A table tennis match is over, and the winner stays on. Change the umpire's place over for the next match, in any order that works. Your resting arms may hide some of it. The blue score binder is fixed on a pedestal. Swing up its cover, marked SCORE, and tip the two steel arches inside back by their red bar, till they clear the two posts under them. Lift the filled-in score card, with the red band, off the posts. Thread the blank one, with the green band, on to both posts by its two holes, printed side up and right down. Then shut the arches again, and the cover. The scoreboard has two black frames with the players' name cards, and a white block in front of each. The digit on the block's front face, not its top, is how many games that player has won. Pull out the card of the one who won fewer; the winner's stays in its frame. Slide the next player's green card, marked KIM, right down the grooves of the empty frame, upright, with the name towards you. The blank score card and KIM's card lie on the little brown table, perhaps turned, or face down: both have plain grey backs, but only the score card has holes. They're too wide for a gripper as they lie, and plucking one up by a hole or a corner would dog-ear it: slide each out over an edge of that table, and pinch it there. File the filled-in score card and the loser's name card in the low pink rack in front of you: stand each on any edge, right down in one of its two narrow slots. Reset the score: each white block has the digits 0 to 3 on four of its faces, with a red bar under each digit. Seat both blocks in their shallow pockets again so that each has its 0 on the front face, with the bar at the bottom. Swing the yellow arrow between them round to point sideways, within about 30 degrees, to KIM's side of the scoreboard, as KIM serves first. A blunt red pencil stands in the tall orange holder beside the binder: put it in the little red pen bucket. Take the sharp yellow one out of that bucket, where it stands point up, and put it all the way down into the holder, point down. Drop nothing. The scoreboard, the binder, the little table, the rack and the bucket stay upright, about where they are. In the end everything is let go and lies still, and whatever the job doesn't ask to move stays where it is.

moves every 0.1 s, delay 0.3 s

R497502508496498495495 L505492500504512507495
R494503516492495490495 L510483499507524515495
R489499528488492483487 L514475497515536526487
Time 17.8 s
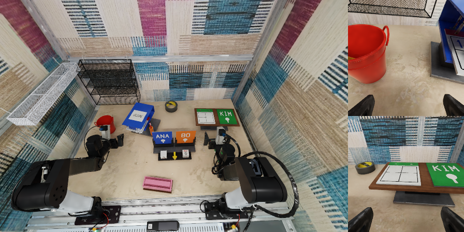C550 R557669361494510599600500506097 L405680364508541591599489496097

R486494535486489479490 L515466495522544533490
R485492535484487476483 L517461500531547538485
R485495531481485474488 L518460505537546541490
R491504527477484473480 L519464507542545541485
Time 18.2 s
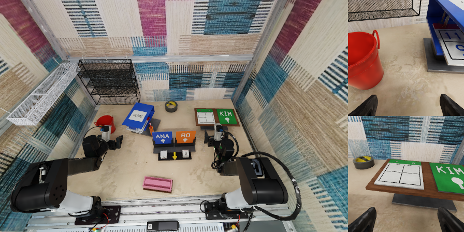C550 R556667369491518598599489511083 L406678363523538589596506472083

R495511526474483473486 L519469507545543541490
R497515527473482472477 L516469506548542539484
R497521527471481472485 L514467506551541537489
R493522523471478472478 L512469505553539535488
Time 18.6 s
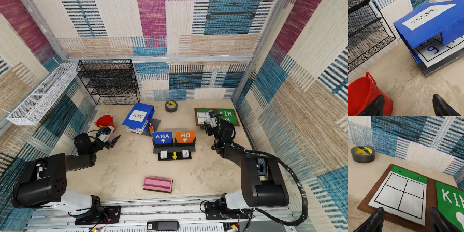C550 R552660382484533593591468527058 L408671366549523584568550447064

R489519520472476472486 L511474503554537533494
R492517514474476471480 L515483503550532529500
R497517509474478470487 L519489504546528526500
R498516504475478470483 L525493509534519519500
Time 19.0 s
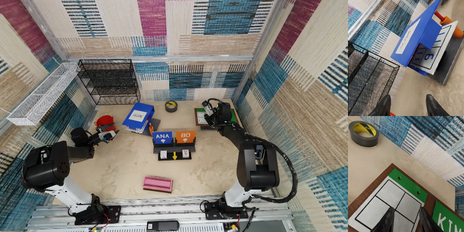C550 R551660396482557580573454550029 L411663371572506569527589463047

R499515502476478469490 L530495514523512512500
R501516501478477469488 L533497515512507506500
R503517500480477469494 L529501516505503503500
R505519505484479470500 L523501515
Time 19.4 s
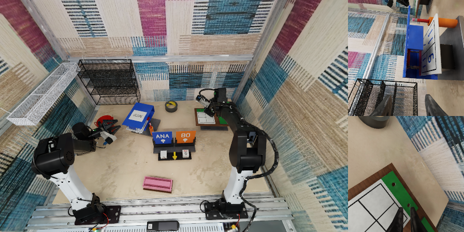C550 R550659404485574565547447571005 L417661374585500553503600495047

R506519510487481471500 L519502516500499500500
R504526511491486478500 L511503512
R503531509493490485500 L503504509
R503538499492494491500 L498502505
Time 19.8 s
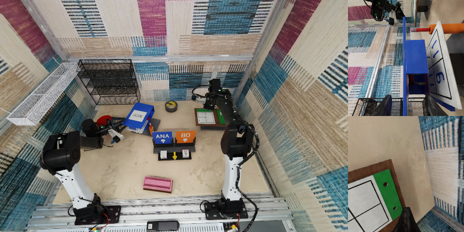C550 R551660410494582556520446582000 L426660377587499548500600502047

R502536498493497494500 L497500503498500500500
R501526497495498497500 L497500503
R500517499496499498500 L497500503
R500507500498499499500 L497499503
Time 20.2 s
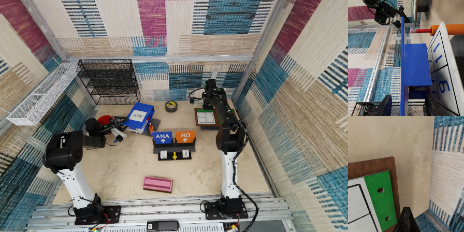C550 R552669414501586551504449586000 L429660378588499548500600502047

R500501500499500500500 L497499503
L497499503
L497499502
L497499502
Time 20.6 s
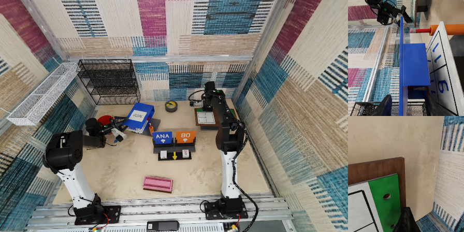C550 R552672413501587549503451587000 L429661378588500548500600501047

L497499502
L497499502
R500504498 L497499502
R500506498 L497499502
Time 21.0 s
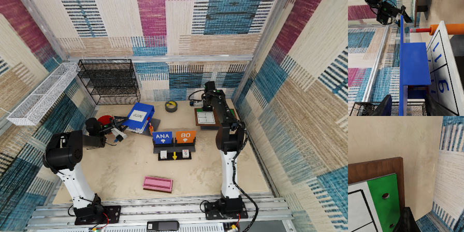C550 R552671414501587550503450587000 L429661378588500548500600501047

R500506498 L498499501
R500503499
hold
hold
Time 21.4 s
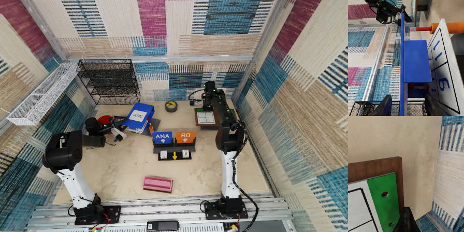C550 R552671414501587549503451587000 L428660379587500549500600500047

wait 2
R500498502502499500500 L496495503502498499500
R500496503504499500500 L491491506503496499500
R500499503505499500500 L492478505495497495500
R500502503504499500500 L495467504486498491500
R500495497505500500500 L504456504479500488500
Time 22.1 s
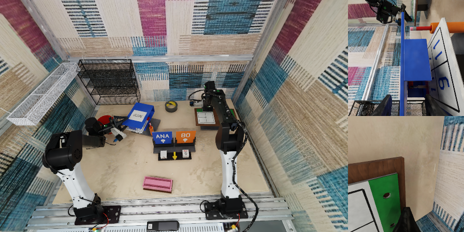C550 R552671414501587549503451587000 L428660379587500549500600501047

R499495491503500500500 L510446504476501486500
R498496484 L512446509473501484500
R497496478500501501500 L512449513471500483500
R497497472 L514459520468500482500
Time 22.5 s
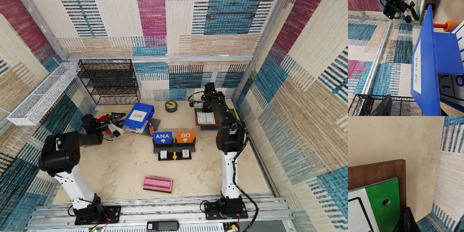C550 R552673414501585552502448585000 L426650381586499550508599487047

R496496470 L515468526465499481500
R497497470 L516468530464499480500
R499498470 L517470532463499479500
R499498472 L518475535460499478500
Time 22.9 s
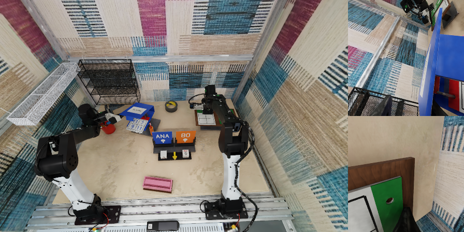C550 R552673409501585553502447585000 L428637387587500550522589461047

R499499471498501500500 L519480536458500477500
R499495479495501500500 L520483539455500475500
R499492486493501500500 L520486540454499474500
R499485493494501500500 L519489541453499474500
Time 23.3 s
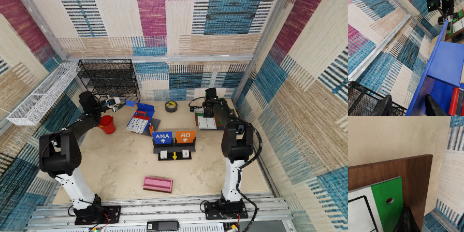C550 R552673402501585553503447585000 L432626398586500550537567436047

R498481500497501500500 L519492542452499473500
R499490498 L517495541456499476500
R499499495 L515498538460499478500
R500505493 L511502529470498484500
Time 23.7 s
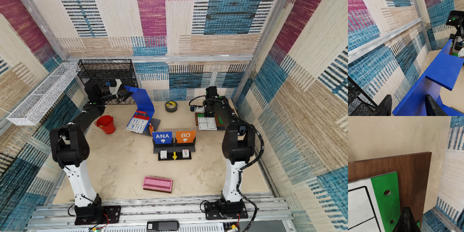C550 R552668401501586551502449586000 L436621409587501549547532418047

R500504495499500500500 L509503521479498488500
R500503497 L506505513487498493500
R500503497 L504504509493498496500
R500501498 L488496493499499498500
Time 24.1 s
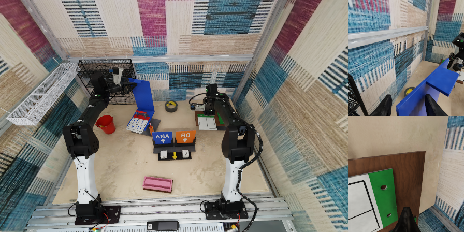C550 R552666401501587550502450587000 L440619420587501549549492413047

L473489480503501499500
R500498499 L468489476503501500500
R499495500 L464478475506500500500
R499493501 L479472479509500501500
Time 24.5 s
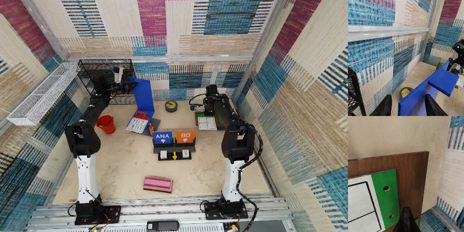C550 R552668400501587549502451587000 L440621420587502549548485414047

R500493500 L497475484509502501500
R500493500 L508484492507502501500
R499493500 L512493497504502501500
R499493500 L511495498504502500500
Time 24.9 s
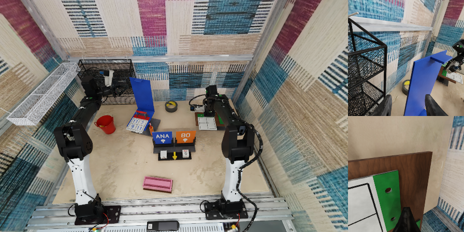C550 R552669400501587548502452587000 L427621416585502552552484416047

R500493500 L509494498504501500500
R500493500 L506494498504501500500
R499493500 L505495499503501500500
R499494500 L505496499
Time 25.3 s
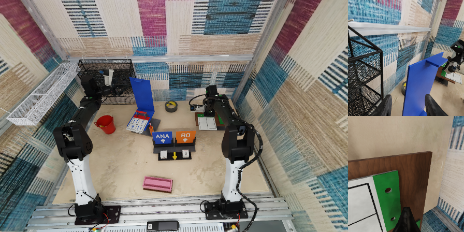C550 R552669400501587548502452587000 L429620416586501551551485415047

R500493500 L505496499
R500493500 L505496499
R499493500 L505496499
R500493500 L505496499
R500494500 L505496499
R500494500 L504497499
R499493500 L502498499
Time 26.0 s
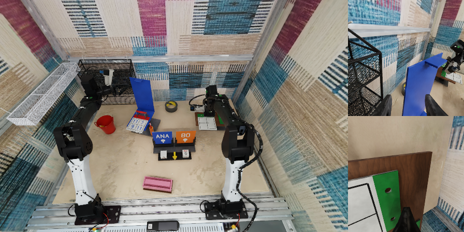C550 R552669400501587549502451587000 L429619416586501551550486415047

R499494500
R500494500
R500494500
R500493500
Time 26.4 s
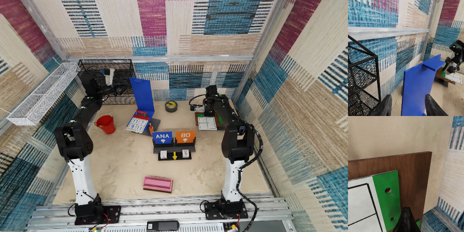C550 R552669400501587549502451587000 L430619415587500550550487414047

R499494500
R499493500
R500494500
R499493500
R499494500
R500494500
R499494500
R499494500
R500494500
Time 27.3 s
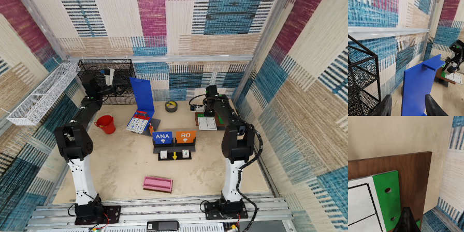C550 R552669400501587549502451587000 L430619415587500550550487414047

R500482498508495504514 L496505499488494497493
R501471496514490507507 L492512498476489493493
R505460487523484509511 L493521492461482488489
R511446484531481511505 L495524486452477485492
R516446478538479511518 L499529483448471484488
R516449477541477511513 L504533483447468485492
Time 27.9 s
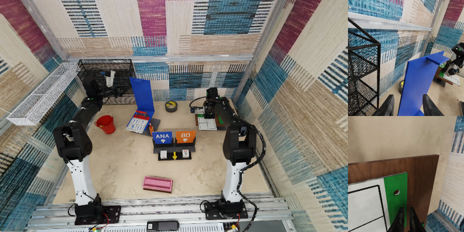C550 R551670397496586550500450586008 L429624415584504553553474419039

R519459467543475510522 L507540483447464485487
R523463458544475509516 L507546482447461485491
R519471454543477507521 L503551476449456486488
R513474454543479504513 L499551471451453487492
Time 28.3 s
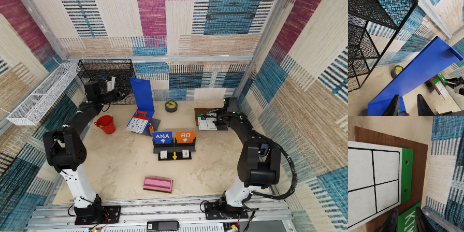C550 R561662383476565572496426567032 L431633407569527568562431464022

R500485467537483503512 L496551466455449487486
R493495476531487503506 L494550464459447488490
R488495484527489502500 L501559469463449491500
R487495486525492502500 L508567475466452494500
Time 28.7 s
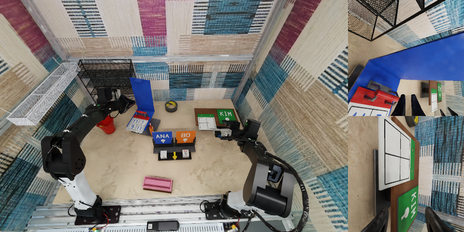C550 R571665366462538585498408540055 L437648398546555570555421526000

R484495485522493502500 L509554494477465497500
R480494484519493502500 L506543511485475499500
R482488504516497501500 L499530521491484501500
R486485524513501500500 L495516526496489502500
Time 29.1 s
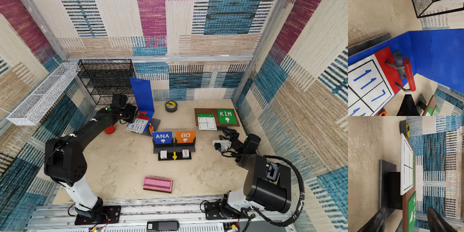C550 R566671360454520587500403523058 L445662388525573563530432567000

R487485533510502500500 L497508524498493502500
R491486535507503500500 L498508522498496502500
R494488529505503501500 L499511520497497503500
R494492524503502501500 L499512520496498503500
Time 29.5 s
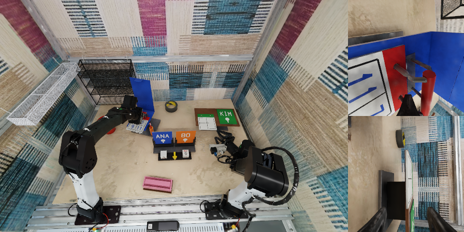C550 R561672361451513586500401515058 L446668394519577561522436574000

R497496516502502501500 L500510520497498503500
R500497510501502501500 L500510519498498502500
R503498505 L496501502499498502500
R504500502500502501500 L492491486501499501500
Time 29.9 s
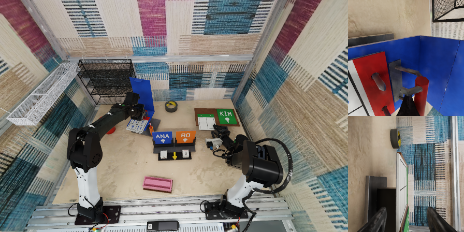C550 R557671369450510586499401511058 L447668401518577562520436574000

R504500502 L488485468
R503500502 L484476456
R502500502 L487469465503499501500
R502500502 L490471476504499500500
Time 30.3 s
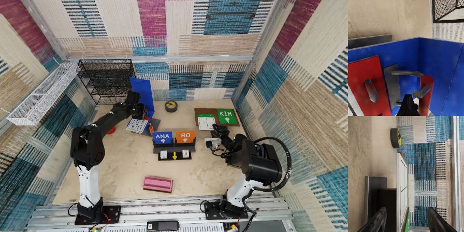C550 R557671369451510587499401511058 L447670400517578560521437575000

R502500502 L493486489
R502500502 L494502493
R502499502 L495507498
R502499502 L495506501498500501500
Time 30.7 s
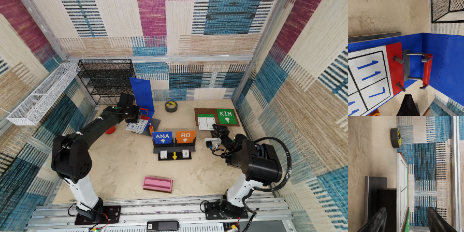C550 R557671369451510587499401511058 L444660388518575563520434573000

R502499502 L495504501
R501499502 L495504501
R501499502 L495504501
R502499502 L496504501
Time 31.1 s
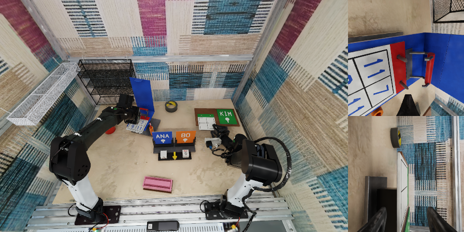C550 R557671369451510587499401511058 L443661388518576562520435573000

R502499502 L496504501
R502499502 L496504501
R501499502 L496504501
R501499502 L496504501
R501499502 L497504501
R502499502 L498504500
R502499502 L499504500
R502499502 L500504500
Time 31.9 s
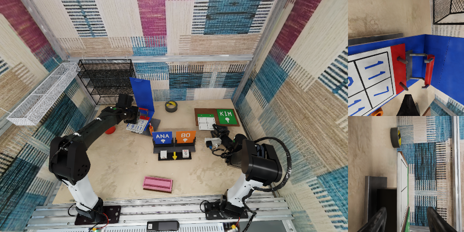C550 R557671369451510587499401511058 L442661388518576562520435574000

R501498502 L500504500
R501498501 L499504500
R501498501 L499503500
R501498501 L499503500
R501498501 L500504500
R501498501 L500504500
R501498501 L499504500
L500504500
L500504500
